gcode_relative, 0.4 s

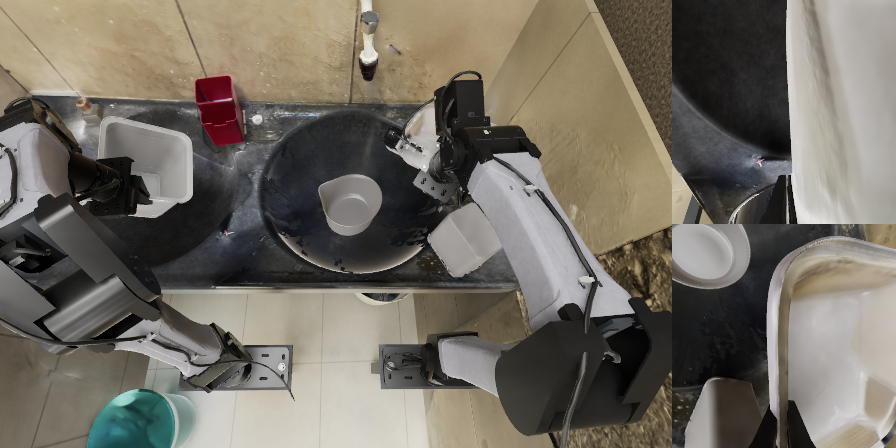R 338 -191 161, 45 -14 -88, 73 -50 46, 6. L 297 370 120, 20 -15 -97, 98 4 19, 2. Camera -5 14 701, 40 -2 -92, -1 -100 2

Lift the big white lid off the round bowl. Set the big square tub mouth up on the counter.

T1 G91 G1 X-10.4 Y-29.6 Z7.0 A0.3 B0.1 C3.1 S0.0
T2 G91 G1 X-13.7 Y-30.8 Z23.3 A-7.6 B-0.5 C3.4 S0.0
